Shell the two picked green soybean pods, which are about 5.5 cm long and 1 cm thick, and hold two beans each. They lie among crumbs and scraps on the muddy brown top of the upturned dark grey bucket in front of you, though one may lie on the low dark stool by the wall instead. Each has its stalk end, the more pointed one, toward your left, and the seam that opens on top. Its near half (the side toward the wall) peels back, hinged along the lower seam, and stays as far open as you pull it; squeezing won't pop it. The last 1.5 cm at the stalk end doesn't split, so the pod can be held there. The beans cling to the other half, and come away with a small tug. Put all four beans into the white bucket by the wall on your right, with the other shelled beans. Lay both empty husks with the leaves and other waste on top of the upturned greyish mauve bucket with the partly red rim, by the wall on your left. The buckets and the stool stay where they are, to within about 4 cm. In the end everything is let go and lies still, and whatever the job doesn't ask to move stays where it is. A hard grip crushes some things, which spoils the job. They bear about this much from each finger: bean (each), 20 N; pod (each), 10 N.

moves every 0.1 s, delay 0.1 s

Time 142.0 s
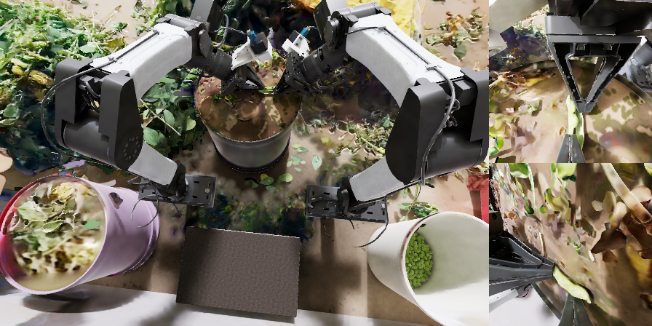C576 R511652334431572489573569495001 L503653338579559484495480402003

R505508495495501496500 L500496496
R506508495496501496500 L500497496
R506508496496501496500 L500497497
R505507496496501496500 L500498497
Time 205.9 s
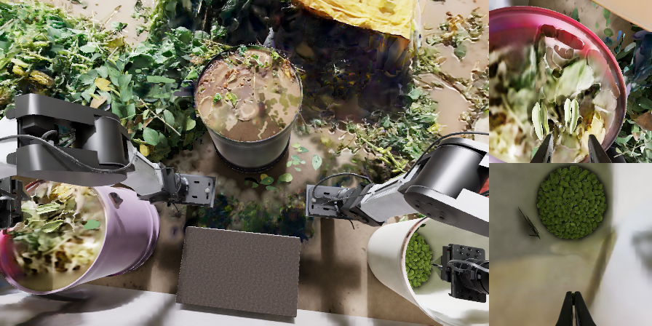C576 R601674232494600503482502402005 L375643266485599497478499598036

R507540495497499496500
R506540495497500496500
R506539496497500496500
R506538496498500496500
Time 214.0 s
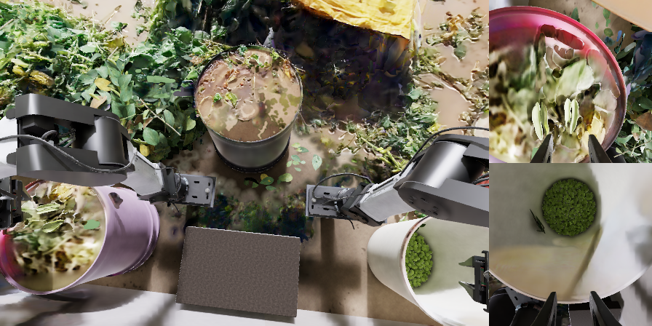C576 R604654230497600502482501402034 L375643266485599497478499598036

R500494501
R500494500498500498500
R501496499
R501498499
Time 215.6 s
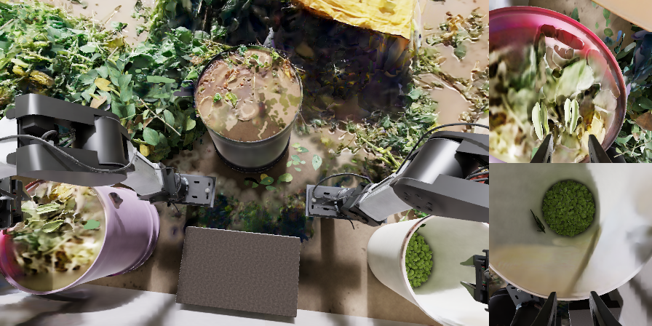C576 R603652230498600501482500402034 L375643266485599497478499598036

done
